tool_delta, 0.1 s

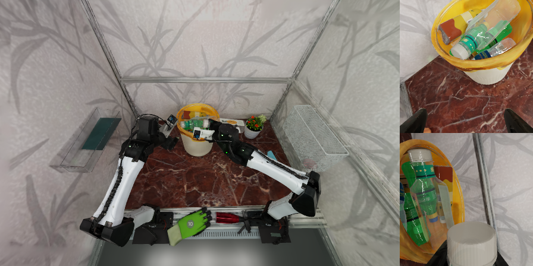R 51 518 489, -39 17 91, 17 -95 25, 37. L -140 540 438, 29 60 74, 80 27 -53, 82. Camera 888, 1 77 64, 100 -1 0

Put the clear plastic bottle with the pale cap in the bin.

R515504492496508492495 L488498495502496497501
